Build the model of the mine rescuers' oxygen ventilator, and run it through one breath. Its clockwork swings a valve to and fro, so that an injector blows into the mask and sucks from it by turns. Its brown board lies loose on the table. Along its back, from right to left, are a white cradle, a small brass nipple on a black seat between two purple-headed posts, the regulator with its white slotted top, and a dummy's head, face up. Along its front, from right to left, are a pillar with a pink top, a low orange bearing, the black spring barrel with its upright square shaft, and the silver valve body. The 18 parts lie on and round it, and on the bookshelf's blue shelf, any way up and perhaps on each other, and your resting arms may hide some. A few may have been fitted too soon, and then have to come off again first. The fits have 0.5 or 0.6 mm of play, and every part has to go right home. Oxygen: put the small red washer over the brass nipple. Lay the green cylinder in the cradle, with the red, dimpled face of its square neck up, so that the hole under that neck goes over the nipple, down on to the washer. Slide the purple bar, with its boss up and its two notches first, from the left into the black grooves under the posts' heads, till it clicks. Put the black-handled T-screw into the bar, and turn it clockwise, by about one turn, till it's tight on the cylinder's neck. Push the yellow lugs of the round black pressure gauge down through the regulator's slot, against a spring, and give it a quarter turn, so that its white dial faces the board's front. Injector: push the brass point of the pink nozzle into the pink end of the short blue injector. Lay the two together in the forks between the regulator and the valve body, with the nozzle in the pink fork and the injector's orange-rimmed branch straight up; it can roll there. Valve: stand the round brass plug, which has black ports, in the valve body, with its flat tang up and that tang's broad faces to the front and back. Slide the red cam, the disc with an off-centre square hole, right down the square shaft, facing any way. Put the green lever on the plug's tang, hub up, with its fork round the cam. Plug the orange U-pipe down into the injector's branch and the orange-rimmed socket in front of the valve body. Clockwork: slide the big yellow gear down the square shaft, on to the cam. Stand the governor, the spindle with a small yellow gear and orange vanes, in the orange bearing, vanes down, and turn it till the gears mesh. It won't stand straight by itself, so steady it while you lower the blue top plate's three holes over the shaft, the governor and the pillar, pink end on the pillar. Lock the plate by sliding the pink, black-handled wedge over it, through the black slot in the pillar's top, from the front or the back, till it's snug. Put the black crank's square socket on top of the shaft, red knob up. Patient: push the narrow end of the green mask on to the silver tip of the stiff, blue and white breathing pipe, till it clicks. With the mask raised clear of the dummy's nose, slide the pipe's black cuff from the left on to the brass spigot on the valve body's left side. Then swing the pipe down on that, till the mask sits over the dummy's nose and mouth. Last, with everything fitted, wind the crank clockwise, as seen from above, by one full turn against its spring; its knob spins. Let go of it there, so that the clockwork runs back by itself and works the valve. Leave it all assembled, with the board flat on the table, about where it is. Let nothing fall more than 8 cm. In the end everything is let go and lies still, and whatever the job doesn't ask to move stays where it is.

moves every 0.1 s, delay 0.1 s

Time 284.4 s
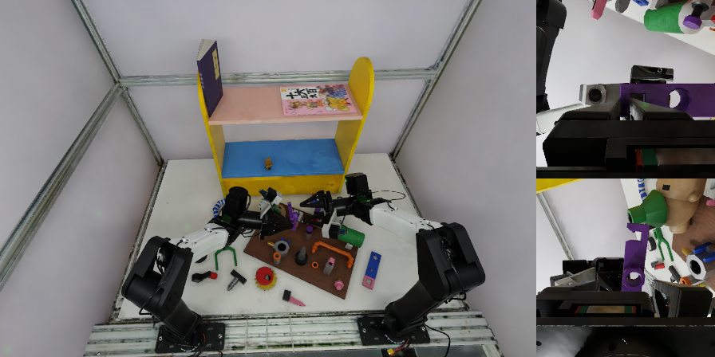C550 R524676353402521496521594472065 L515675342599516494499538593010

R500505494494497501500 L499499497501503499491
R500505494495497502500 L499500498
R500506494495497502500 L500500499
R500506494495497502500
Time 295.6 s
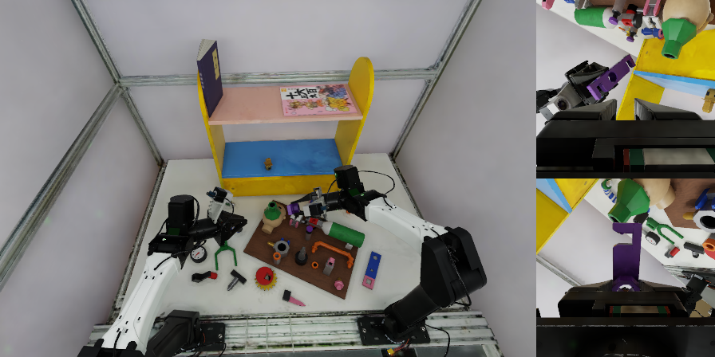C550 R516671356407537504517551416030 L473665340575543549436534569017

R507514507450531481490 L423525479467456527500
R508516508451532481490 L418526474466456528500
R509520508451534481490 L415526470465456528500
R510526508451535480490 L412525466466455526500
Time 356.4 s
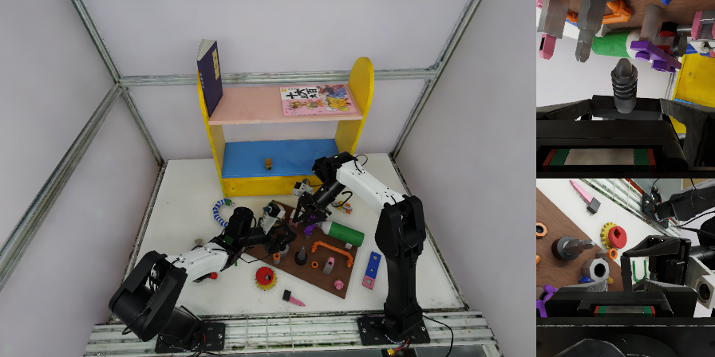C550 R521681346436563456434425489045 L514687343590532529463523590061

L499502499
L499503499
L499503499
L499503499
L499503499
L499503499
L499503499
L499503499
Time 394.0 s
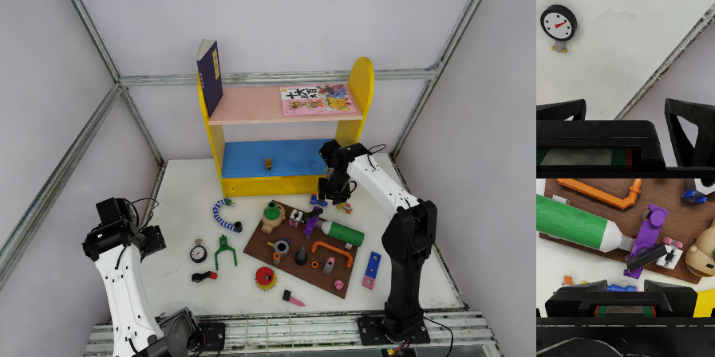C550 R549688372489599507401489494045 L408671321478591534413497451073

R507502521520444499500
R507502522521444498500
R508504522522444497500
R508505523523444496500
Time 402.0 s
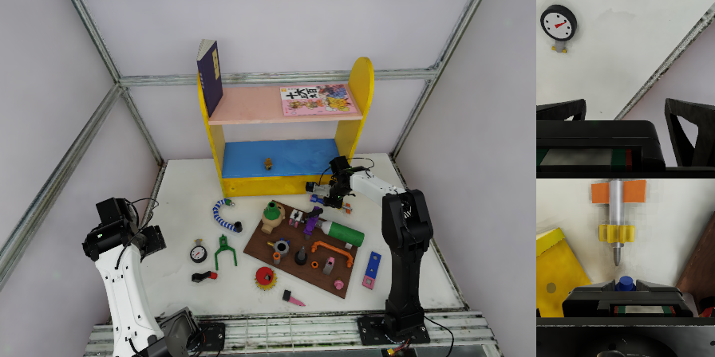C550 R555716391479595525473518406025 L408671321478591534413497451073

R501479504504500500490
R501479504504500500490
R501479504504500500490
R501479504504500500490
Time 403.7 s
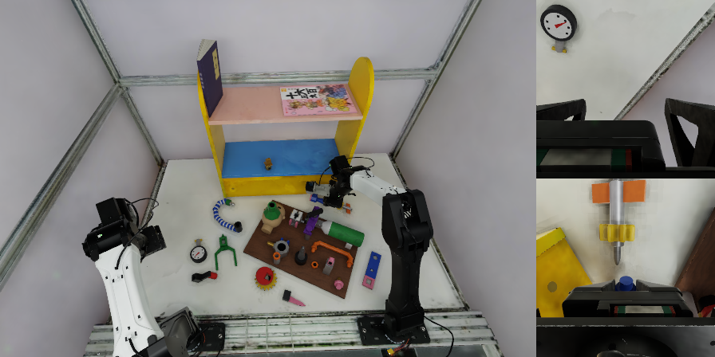C550 R555715391479595524473518405025 L408671321478591534413497451073

R499456502506498501490 L520478505501495488481
R491433494514488502490 L546473511500489474490
R483414486521479503490 L570476514498485461500
R474414474528469503490 L588488512492482453500
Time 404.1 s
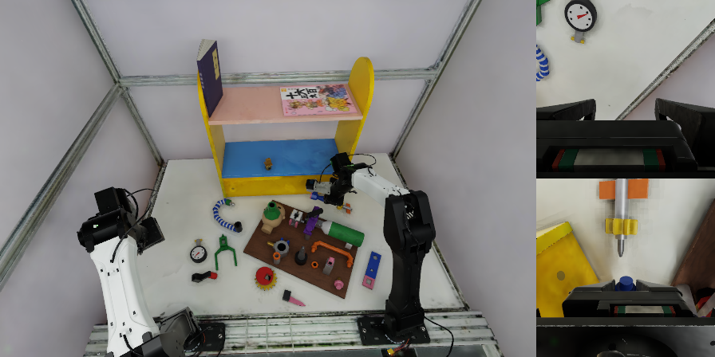C550 R553705391477593530479525405025 L417662326491592537416513448055

R468426466531463502490 L595495509487479450500
R465451461532460500490 L597500507479478453500
R463464465534459500490 L595500508474478456500
R460473465537459500490 L593502510467480464500
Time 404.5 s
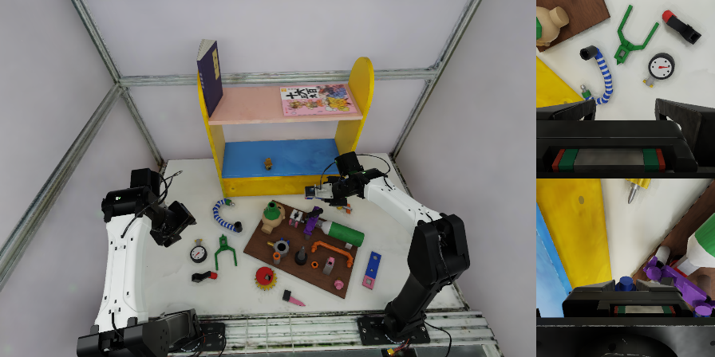C550 R543689376462583541512548413025 L446661332528593525435538434055

R456473466540459502490 L592504510463482469500
R450477461540459503490 L591508508461487478500
R446479459539459505490 L588511506462492485500
R443484455532463506490 L581520500468500494500
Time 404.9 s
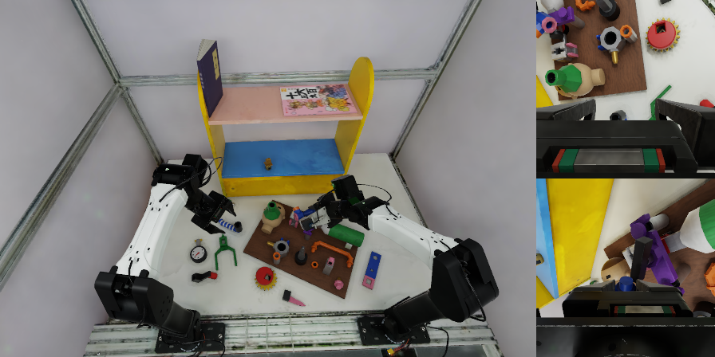C550 R530690360443570543543570443025 L475665338549587498449527418055

R443487453525467507490 L573528494473507499500
R451484460518474507490 L548528488481505501500
R460481467514480507490 L527522488488501501500
R477478483511489506490 L510511491493498501500
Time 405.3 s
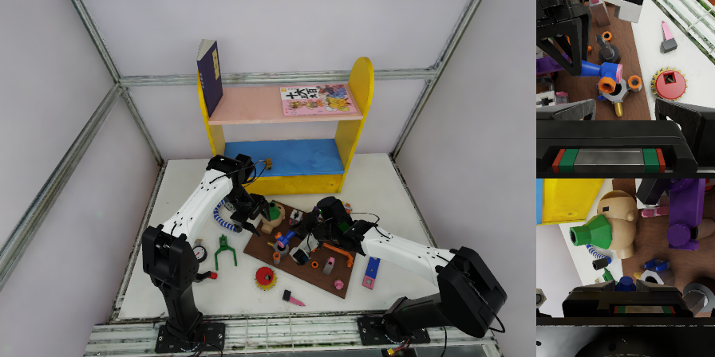C550 R513693343429563531556577469025 L495674337548585477441511420055

R489479495508495505490 L502505493495497501500
R497482501507499504490 L501501494496498500500
R499484503506500504490 L500501493496498501500
R499484503506500504490 L500501492496499501500
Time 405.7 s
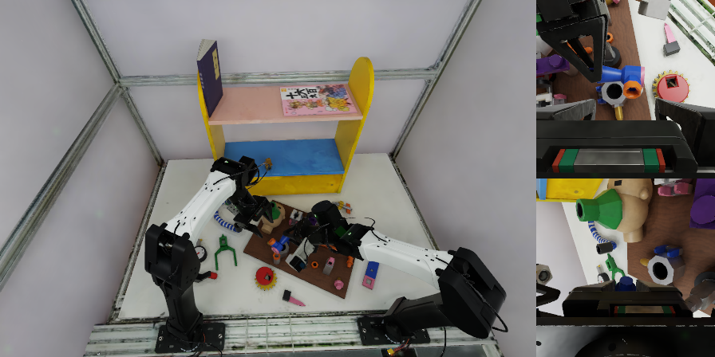C550 R511691341427562529556579473025 L495675338548585478443511419055

R500484504505500504490 L500501491495499501500
R500485503505500504490 L499501491495499501500
R500485502505500504490 L499501491495499501500
R500485502505500504490 L500501491495499501500
R500485502505500503490 L500501491495499501500
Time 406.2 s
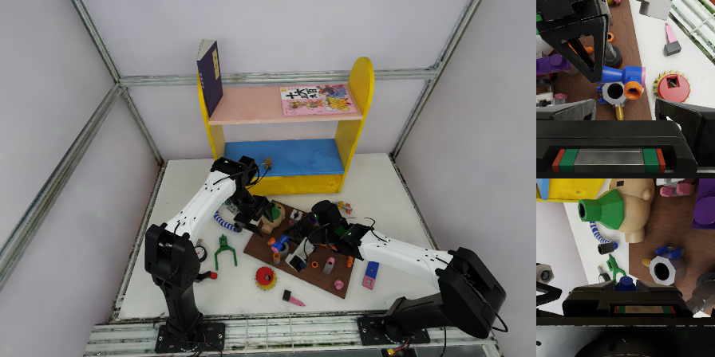C550 R510691341427561530555579474025 L495675338549585478443511419055

R500485502505500503490 L500501491495499501500
R500485502505500503490 L499501491496499501500
R500485502505500503490 L499501491496499501500
R501485503505500503490 L499501492496500501500
R501485503505500503490 L499500493497500500500
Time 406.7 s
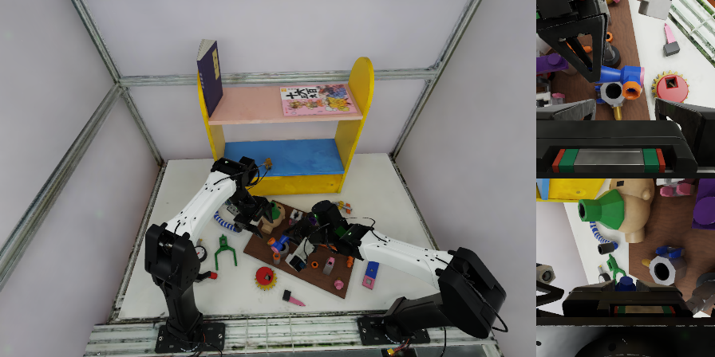C550 R510691341427561530555579474025 L495675338548585477444510418055

R501485503505500503490 L499499493497500500500
R500485502505500503490 L499499493497500500500
R500485502505500503490 L500499493497500500500
R500487502504500503490 L500499493497500500500
R500490502503500503490 L500499493497500500500
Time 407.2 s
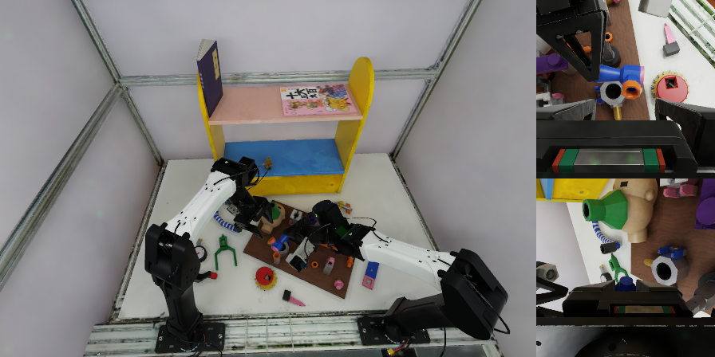C550 R510690341426560530555580475025 L495675338548585477444510418055

R500491502503500502490 L499499493497500500500
R500491502503500502490 L499499493497500500500
R500491502503500502490 L499500493
R500491502503500502490 L499500493
R500491502503500502490 L499500493
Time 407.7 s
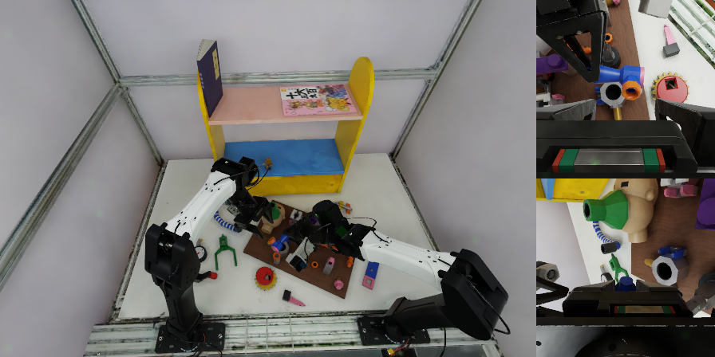C550 R510690341426560530555580475025 L495675337549584477444510418055

R500491502503500502490 L499499494
R500493502502500502490 L499499494
R500496502 L499499494
R500498502 L499499494
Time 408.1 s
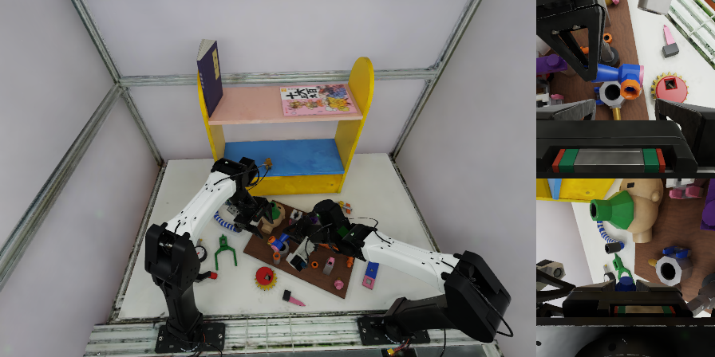C550 R510688341425558531554581477025 L495675337549584477444510418055

R500498501 L499499494
R500498501 L499499494
L499499494
R500498501 L499498495
L499498496
R500498501 L499498496
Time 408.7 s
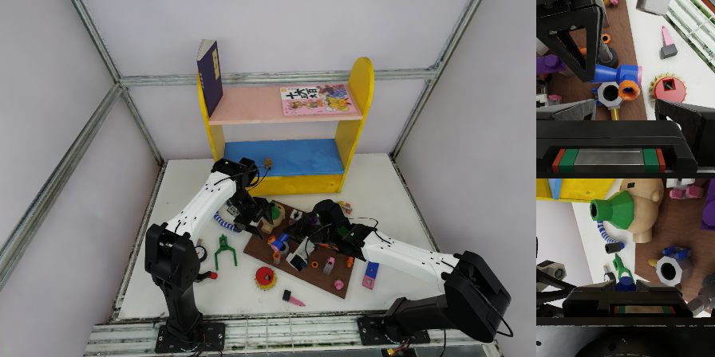C550 R510688341425558531554581477025 L495675337549584475444508418055

L499498497
L499498497
L499498498
L499499498
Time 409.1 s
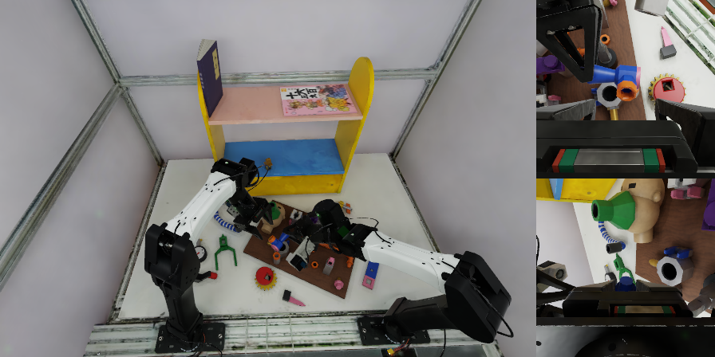C550 R510687342425558532553582477025 L495675336549584475444508418055

L499499498
L500499498
L500499498
L499499498
L499499498
L500499498
L500499498
L500499498
L500499498
L499499498
L499499498
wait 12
L502503500500501500500
L503505500500502499500
L504508500499504498500
L505509501500505498500
L506511503500505497500
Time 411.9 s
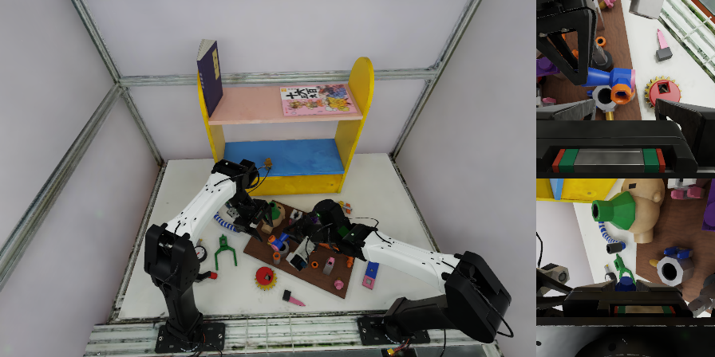C550 R510687342425558532553582477025 L495676335549583473443507418055

L506513503500506497500
L506515504500506497500
L506515505500506497500
L507516505500504498500
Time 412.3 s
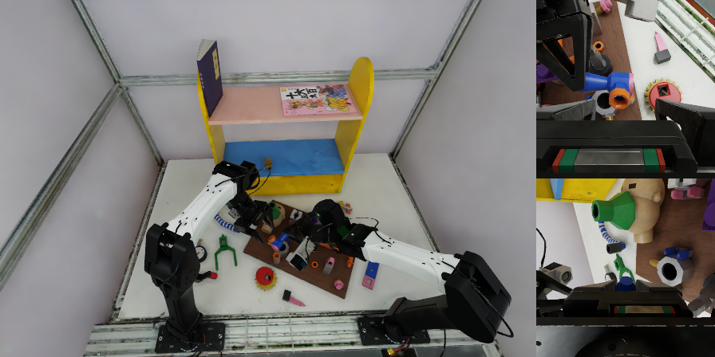C550 R510687342425558532553582477025 L496677334550582471440508420055

L508517505500503499500
L508518504
L509517504
L508517504
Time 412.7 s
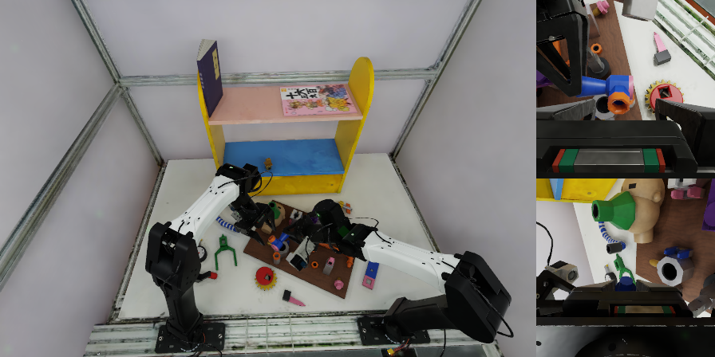C550 R510687342425558532553582477025 L497680333549582470438508422055

L508516505
L507514505
L506510506
L505508506
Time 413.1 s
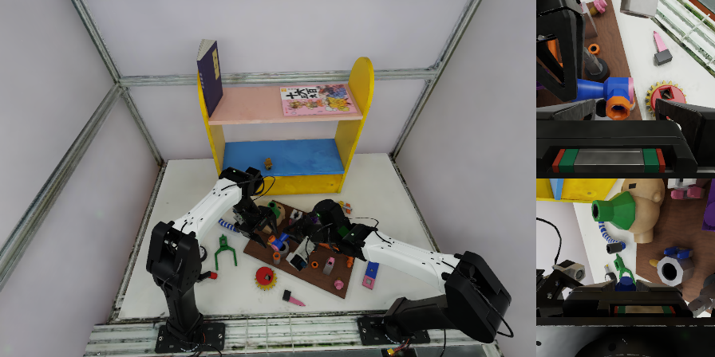C550 R510687342425558532553582477025 L498682332549582470438509422055

L504507506
L503506506
L503507505
L503507505
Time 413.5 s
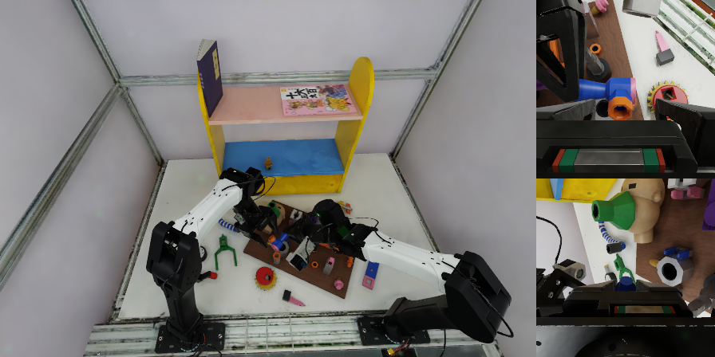C550 R510687342425558532553582477025 L499682333550582470438509422055

L503507505
L502507505
L502506505
L502506504
L502506504
L502506504
L502506504
L502506504
L502506504
L502506503
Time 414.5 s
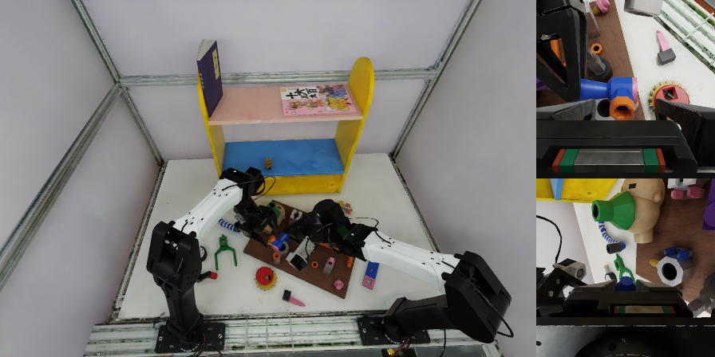C550 R510687342425558532553582477025 L499683333550582470438509422055

L501504503
L501501502
hold
hold
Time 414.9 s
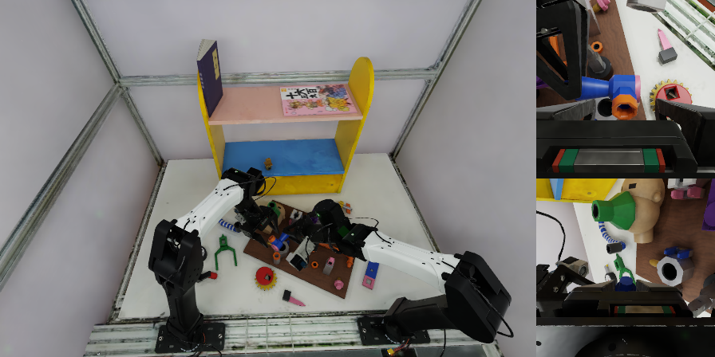C550 R510687342425558532553582477025 L499684334550581470438509422055

L501502500
L501503500
L501503500500501500460
L500503499500501500460
L500502499500501500474
L500502499500501500490
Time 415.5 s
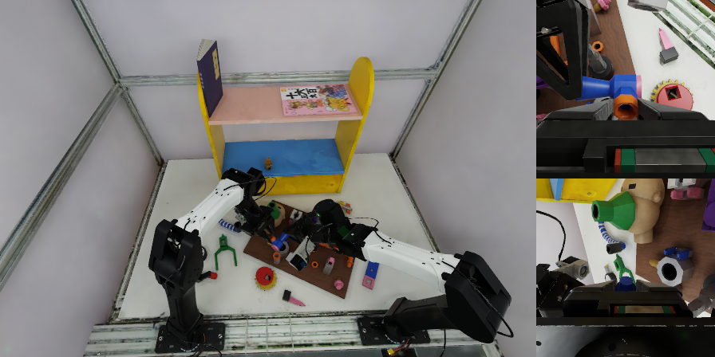C550 R510687342425558532553581477025 L499684334550582470438509422022

L500502499500501500490
L500502499500501500490
hold
hold
L499501500
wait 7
R499499500501499501514
R499499500501499501514
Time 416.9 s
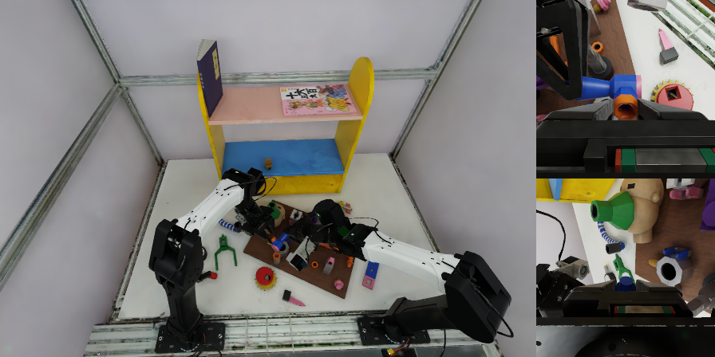C550 R511687342425558532553581477028 L500684334550581470438509423022

R499500500501499500511
R501502499
R501502499 L499498499
R501503500 L499498499
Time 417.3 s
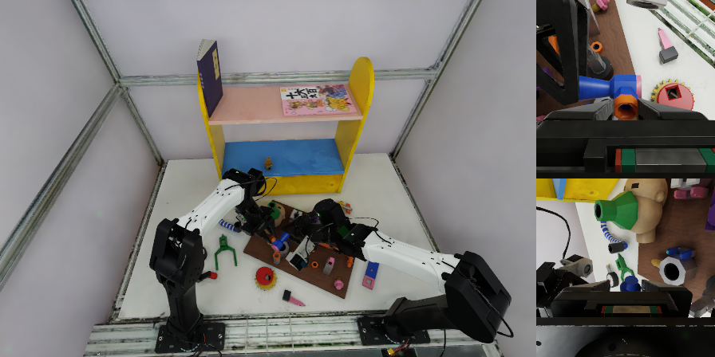C550 R510687342424557532552582478039 L500685334550581469437509423022

R501502500 L499498499
R501503499 L499498499
R506499497 L499498499
R511496496 L499498499
R521488491
R529482488
R535485479495503494517
R537498469488506488517
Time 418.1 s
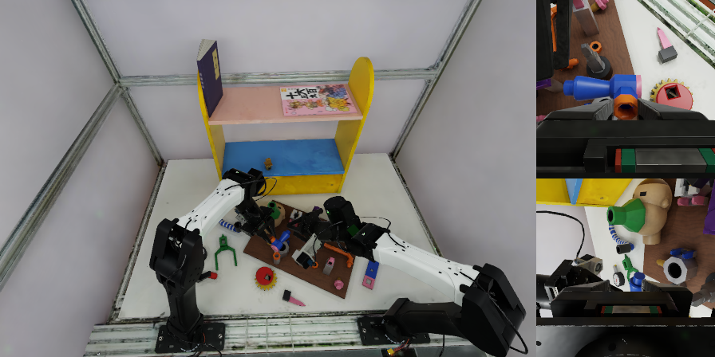C550 R517677340423553535549585480047 L499685334549582469437509423022

R540516454478510474509 L501498500
R545527444471515463500 L501498500
R550539435472516451500 L501498500
R559550432475516442500 L500498500
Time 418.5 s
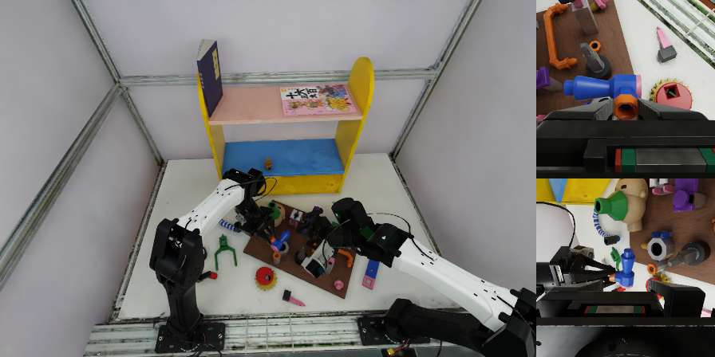C550 R523675326437572529563569464055 L499685334549582469437509423022

R566558433487511436500 L500498500
R570559437498505434500 L501498500
R572558444512495440500 L501498500
R572555454522486447500 L501498500
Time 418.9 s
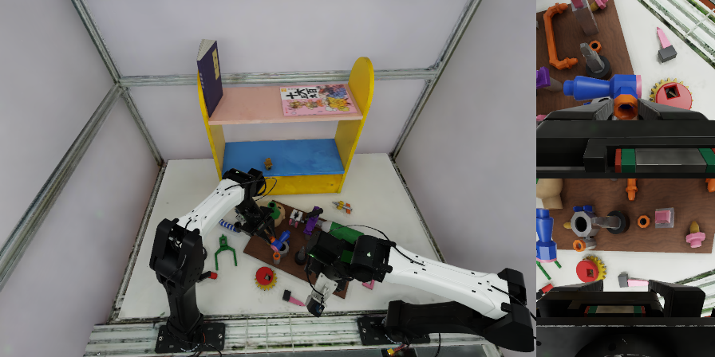C550 R532690302482596521589525463055 L499685334549582469437509423022

R568556482520491462500 L500498501
R559554509516498475500 L500498500
R541538528511505486500 L501498500
R524524527508502492500 L501498500
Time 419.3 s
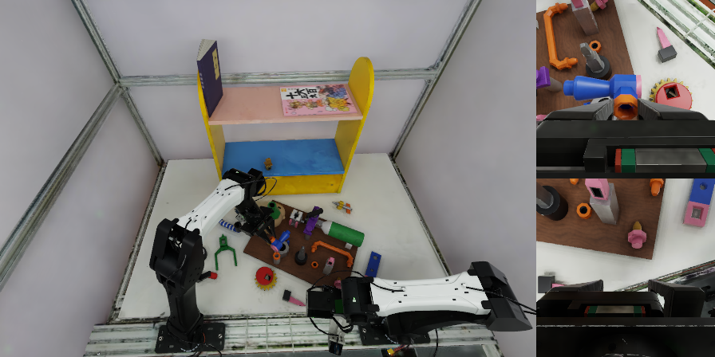C550 R549709297508594533596502471055 L499685334549582469437509423022

R512510518506499495500
R511506511505497494500 L500498500
R514504505503496492500 L501498500
R517503504503497491500 L501498500
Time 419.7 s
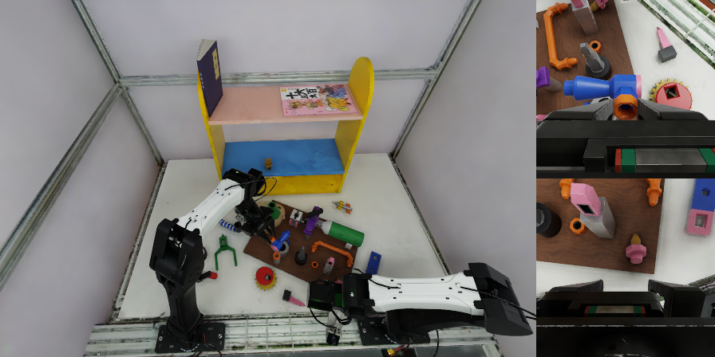C550 R547710300504593535595507470055 L499685334549582469437509423022

R519503504503498490500 L501498500
R520503504502498490500 L500498500
R520503503502498490500 L500498501
R520504503502498490500 L500498500
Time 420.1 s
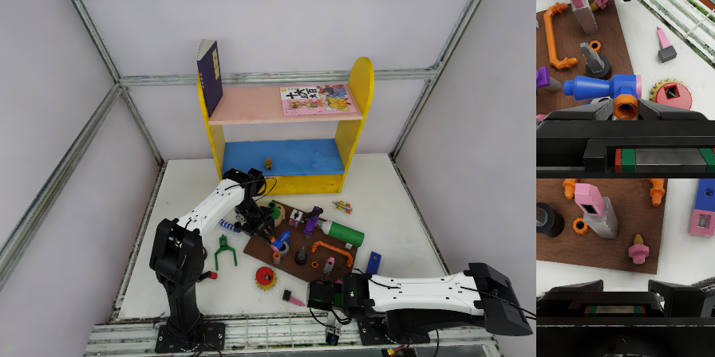C550 R547710301504593535595507470055 L499685334549582469437509423022

R520504502502498490500 L501498500
R520504502502498490500 L501498500
R520504502502498490500 L501498500
R520504502502498490500
R520504502502498490500 L500498501
R518503502502498490500 L500498501
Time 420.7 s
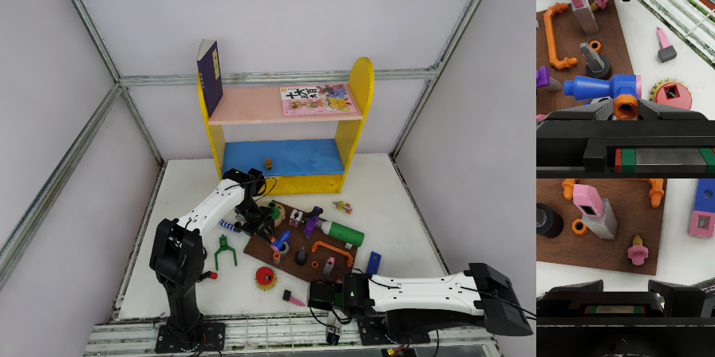C550 R548711301506593536595506471055 L499685334549582469437509423022

R514501502502499492500
R509500501501499495500 L501498500
R507501500500499496500 L501498500
R506501500500499497500 L501498500
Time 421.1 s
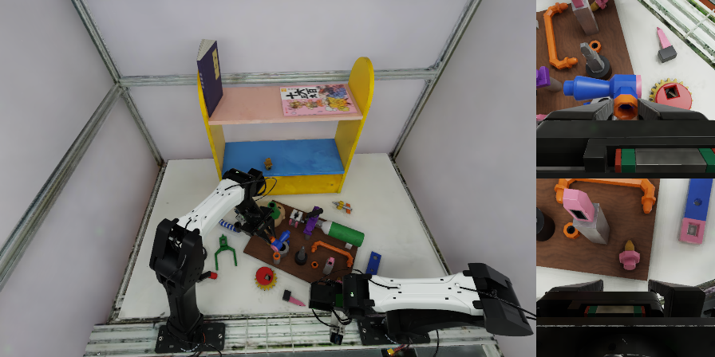C550 R550711301509592537596502472055 L499685334549582469437509423022

R505501500500500497500
R505501500
R504500500
R505500500
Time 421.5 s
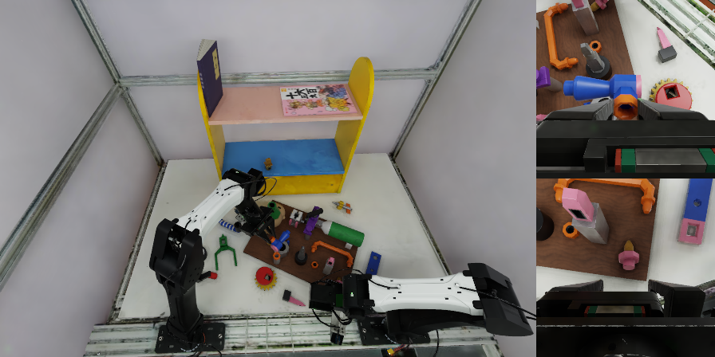C550 R551711301509592537596502472055 L499685334549582469437509423022

R505500500
R504500500
R504500500
R504500500
R504500500
R504500500
R503500500
R502501500
hold
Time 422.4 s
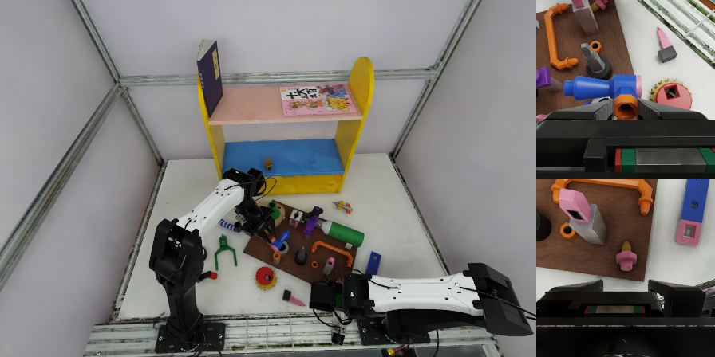C550 R552711301510592537596501472055 L499685334549582469437509423022

hold
R501503502
R502504504
R503506506
R501507508
R499507508500499500500
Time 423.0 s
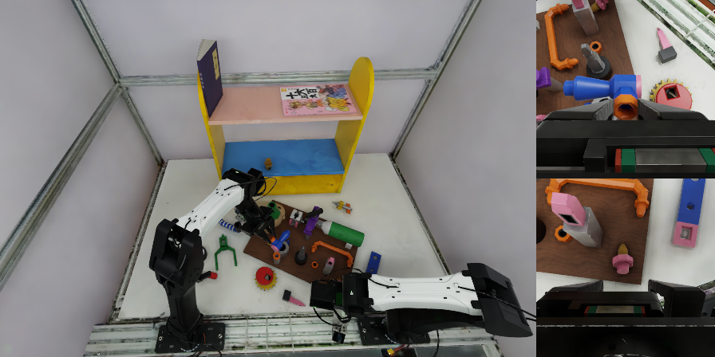C550 R553712303513592537596499471055 L499685334549582469437509423022

R498507508
R497507507
R498507507
R497507508
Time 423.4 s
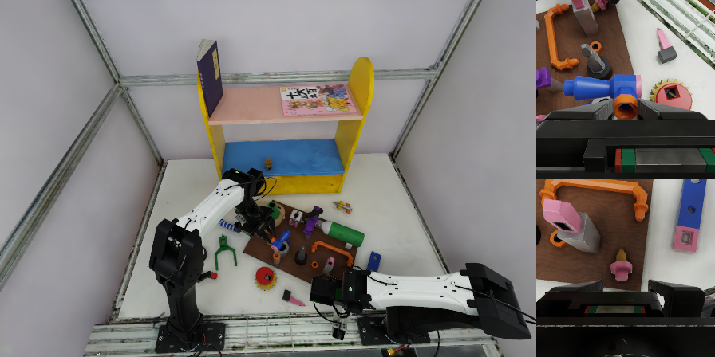C550 R554714305513592537596498470055 L499684334549581469437509423022

R498508508
R498508508
R498508508
R497507508
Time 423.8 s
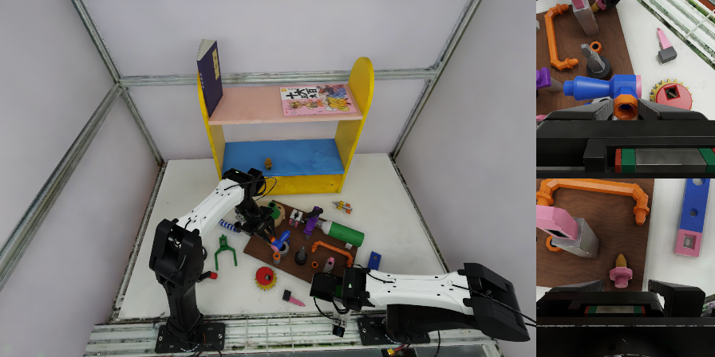C550 R555716307513592537595498470055 L499684334549581469437509423022

R496505506
R496503504
R496502502
R497502502
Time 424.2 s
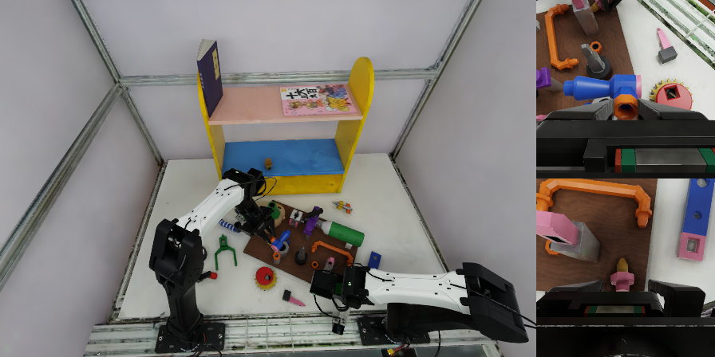C550 R555717308513592537596498471055 L499685334549581469437509423022

R497502501
R497502501
R498502501
R498501501
R498501501
R498501501
R497501501
R498501501
R498501501
R498501501
R498501501
R498501501
R498501501
hold
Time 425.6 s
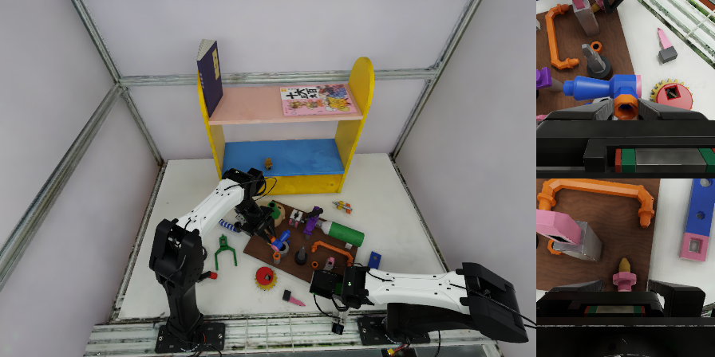C550 R554717308512592537596499472055 L499684334549582470437509423022

hold
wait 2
R501501501501501500500
R500502502
R500502502501502500460
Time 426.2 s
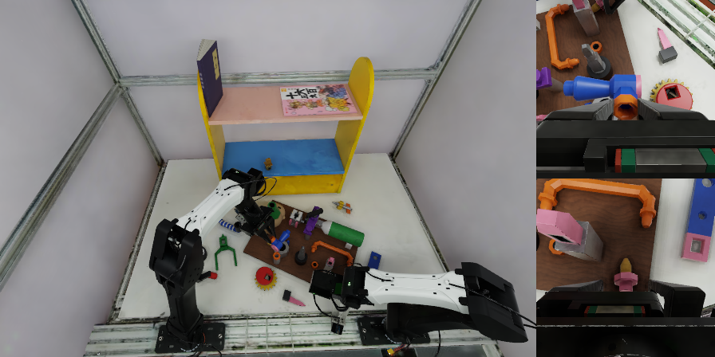C550 R554717308512592538596499472055 L499684334549581470437509423022

R499501501500502500460
R499500501500502501479
R499500500500501501489
R499499500500501501489
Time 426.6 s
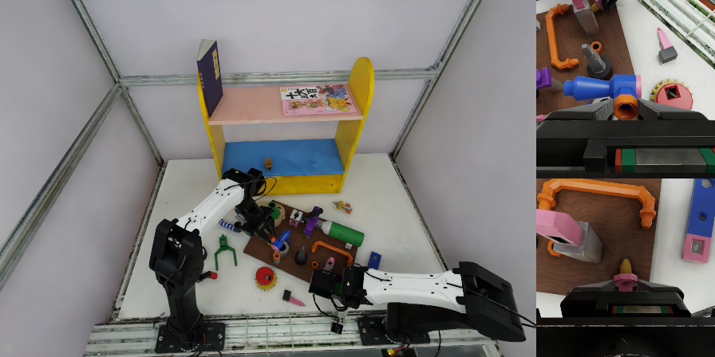C550 R554717309512592538596499471027 L499684334549581470437509423022

R499500500500501501489
R499499500
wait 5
R499493500
R499487500
R500473499
R499461500
R500468499
R503482498
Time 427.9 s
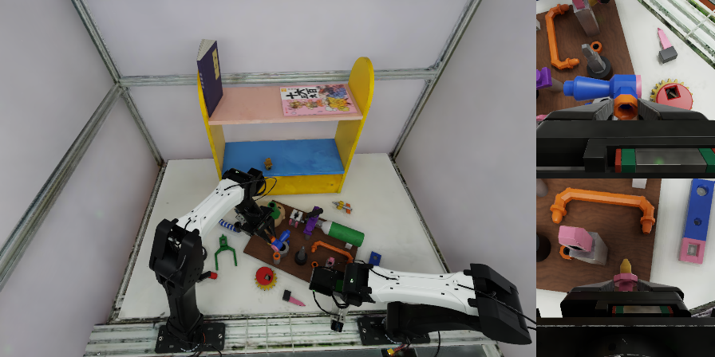C550 R552709309509592539596503471028 L499684334549581470437509423022

R507494497498499497490
R505497498
R502497498
R500497498
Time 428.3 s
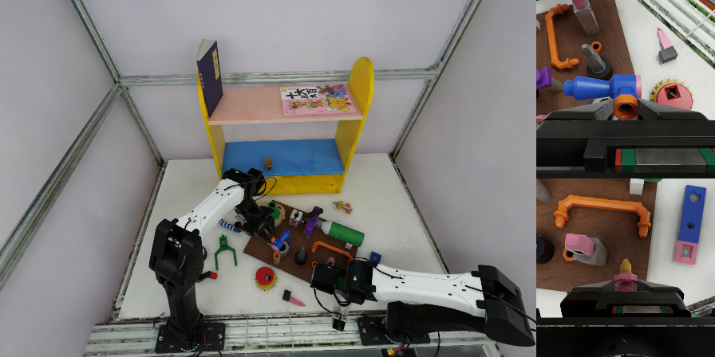C550 R554708309512592538595500470028 L499684334549581470437509423022

R500497498
R500497498
R500497498
R500497498
R500497498
R499497499
R499497499
R498497499
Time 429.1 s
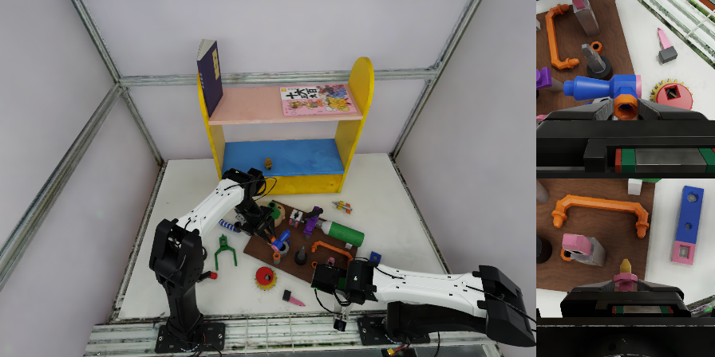C550 R554708309512592538596499471028 L499684334549581470437509423022

R497497500
R497498500
R497498500
R497498500
R497498500
R497498500
R497498500
R497498500
R497498500
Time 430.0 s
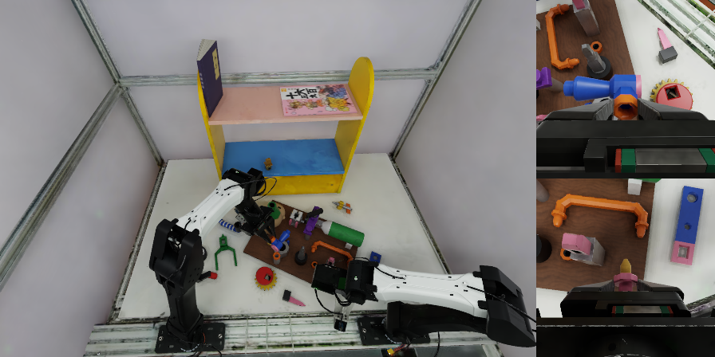C550 R554708309512592538596499471028 L499684334549581470437509423022

R498499500
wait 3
L501501500503503498490
L501501501507507497490
L502502501514513495490
